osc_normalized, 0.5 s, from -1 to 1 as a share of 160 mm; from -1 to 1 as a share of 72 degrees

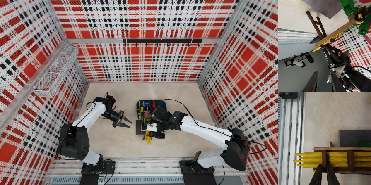R 156 -23 143, -8 51 -86, 100 4 -6, 8. L 200 111 196, -26 -82 -51, 76 -51 42, 22. Camera -125 52 895, 64 0 -77, -1 -100 0

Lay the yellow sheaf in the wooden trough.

[-0.007, 0.019, 0.003, 0.018, 0.006, 0.009, 0.93, 0.000, 0.000, 0.000, 0.000, 0.000, 0.000, 0.54]
